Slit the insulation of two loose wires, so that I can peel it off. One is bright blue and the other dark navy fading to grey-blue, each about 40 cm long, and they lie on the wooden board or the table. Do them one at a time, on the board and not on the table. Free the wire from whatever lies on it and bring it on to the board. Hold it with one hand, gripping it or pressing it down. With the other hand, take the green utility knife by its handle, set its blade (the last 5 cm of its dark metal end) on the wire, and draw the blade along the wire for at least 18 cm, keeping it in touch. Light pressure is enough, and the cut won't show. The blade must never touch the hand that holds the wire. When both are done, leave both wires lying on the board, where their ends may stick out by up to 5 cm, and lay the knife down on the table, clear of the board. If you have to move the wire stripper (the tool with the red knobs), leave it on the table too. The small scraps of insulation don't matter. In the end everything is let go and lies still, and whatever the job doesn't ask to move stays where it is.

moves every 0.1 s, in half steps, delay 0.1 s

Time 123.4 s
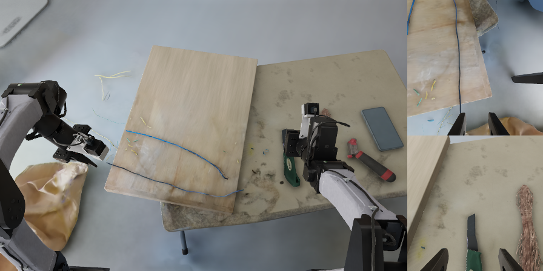C563 R568702355503567574600500496054 L430694330549584479462499408025

hold
hold
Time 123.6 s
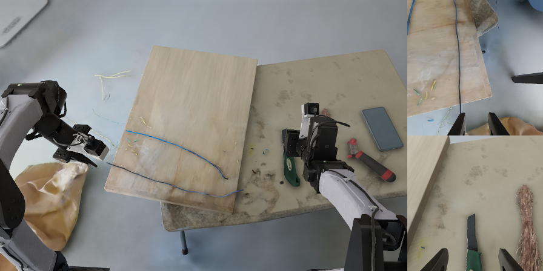C563 R568702355503567574600500496054 L430694330549584479462499408025

done
